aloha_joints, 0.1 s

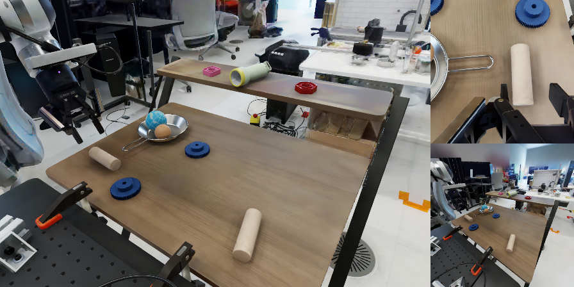R joints 5 49 41 -104 -55 102 -13, 448 267 68, -2 -57 -82, -100 3 1, 49. Camera 185 -321 401, 65 53 -55, 61 -79 -4
[0.086, 0.848, 0.721, -1.821, -0.963, 1.778, -0.223, 0.57]

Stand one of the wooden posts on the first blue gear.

[0.087, 0.880, 0.673, -1.847, -1.003, 1.841, -0.201, 0.59]
